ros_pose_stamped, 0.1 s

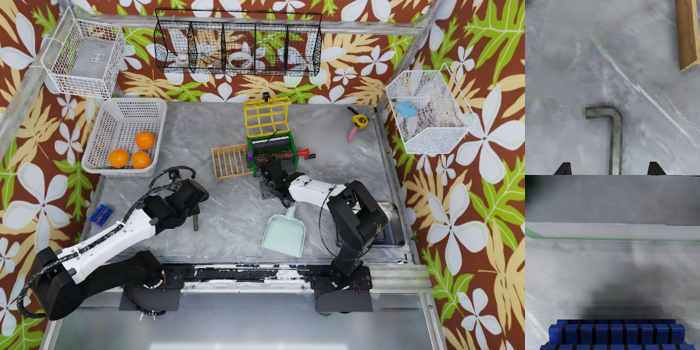R 319 -89 32, 46 10 -88, 22 -98 0, 69. L 223 209 126, 60 11 -79, 19 -98 1, 45. Camera -161 -26 981, 49 -2 -87, 0 -100 2
right_pose: {position: {x: 0.3190, y: -0.0886, z: 0.0323}, orientation: {x: -0.964, y: -0.106, z: -0.242, w: 0.026}}
right_gripper: {position: 0.0690}
left_pose: {position: {x: 0.2227, y: 0.2089, z: 0.1257}, orientation: {x: -0.942, y: -0.092, z: -0.323, w: 0.029}}
left_gripper: {position: 0.0449}

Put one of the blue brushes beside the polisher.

right_pose: {position: {x: 0.3216, y: -0.0874, z: 0.0300}, orientation: {x: -0.962, y: -0.097, z: -0.253, w: 0.023}}
right_gripper: {position: 0.0626}
left_pose: {position: {x: 0.2229, y: 0.2088, z: 0.1257}, orientation: {x: -0.942, y: -0.092, z: -0.323, w: 0.029}}
left_gripper: {position: 0.0459}
